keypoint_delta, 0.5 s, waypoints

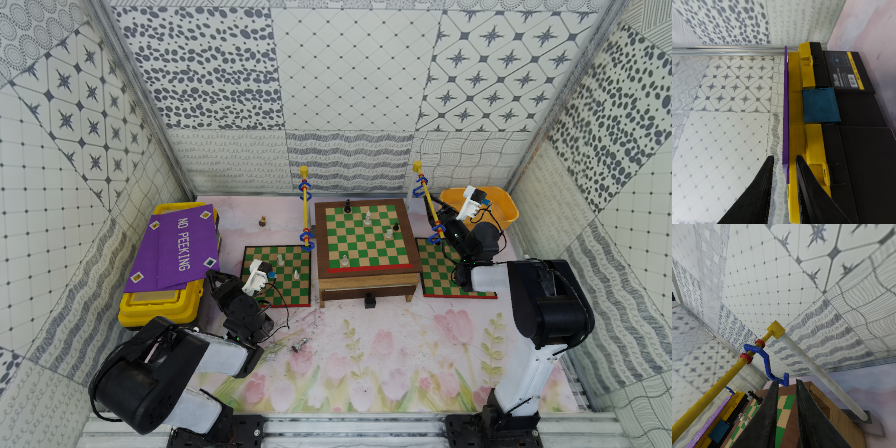R 257 641 606, -48 -17 86, 56 70 45, 17. L -286 690 395, -72 0 69, -1 100 -1, 22. Camera 879, 1 78 63, 100 -1 0

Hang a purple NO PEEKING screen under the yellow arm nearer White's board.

R500500500497497498503503502 L483500518498504499497495499
